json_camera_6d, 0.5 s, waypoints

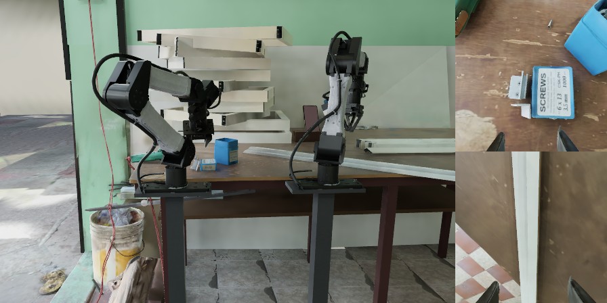R 458 -88 1386, -8 99 7, 55 -2 84, 54. L -100 -26 1284, -3 64 77, 99 -7 10, 41. Camera 347, 0 -98 -21
{"right": {"position": [0.458, -0.088, 1.386], "rotation": [-0.833, -0.108, 0.542, 0.547, -0.017, 0.837], "gripper": 0.054}, "left": {"position": [-0.100, -0.026, 1.284], "rotation": [-0.116, -0.768, 0.629, 0.993, -0.071, 0.097], "gripper": 0.041}}

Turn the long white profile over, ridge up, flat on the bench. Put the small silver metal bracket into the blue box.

{"right": {"position": [0.452, -0.095, 1.375], "rotation": [-0.829, -0.114, 0.548, 0.554, -0.021, 0.832], "gripper": 0.055}, "left": {"position": [-0.108, -0.010, 1.290], "rotation": [-0.121, -0.762, 0.636, 0.990, -0.043, 0.137], "gripper": 0.042}}
